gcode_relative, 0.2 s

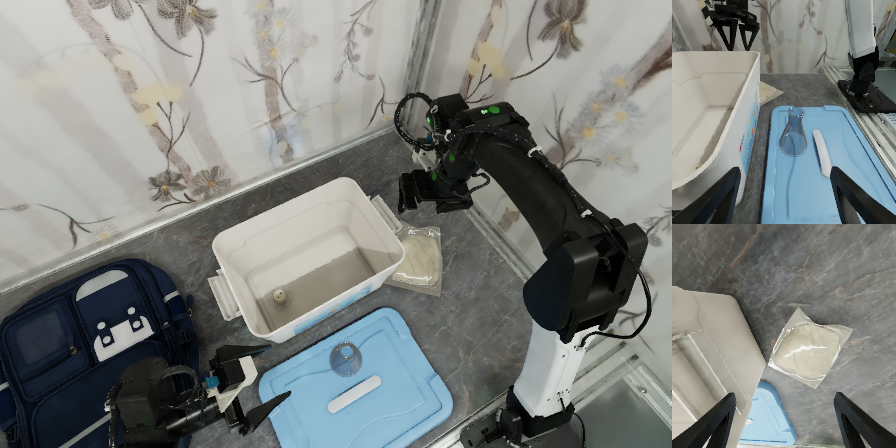R 407 -350 168, 13 18 -97, -33 -92 -22, 84. L 269 39 158, -2 -96 -27, -100 1 2, 78. Camera 145 -9 787, 44 -24 -87, -48 -88 0

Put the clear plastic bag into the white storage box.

T1 G91 G1 X-1.1 Y-5.9 Z-12.3 A-0.8 B2.6 C-4.0 S84.7
T2 G91 G1 X0.0 Y0.0 Z0.0 A0.0 B0.0 C0.0 S77.8
